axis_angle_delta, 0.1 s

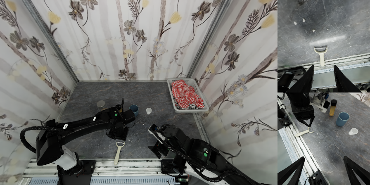R 109 -155 191, 38 54 -75, 81 -58 -1, 95. L 142 49 107, -14 -2 -99, -21 -98 4, 50. Camera -58 -60 804, 63 -1 -77, -1 -100 1

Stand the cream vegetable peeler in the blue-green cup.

right position: 0.0 0.0 0.0; rotation: -0.83 0.53 0.18 0.1; gripper: 9.5
left position: -3.0 2.0 -0.9; rotation: 0.57 0.37 0.74 5.6; gripper: 5.0
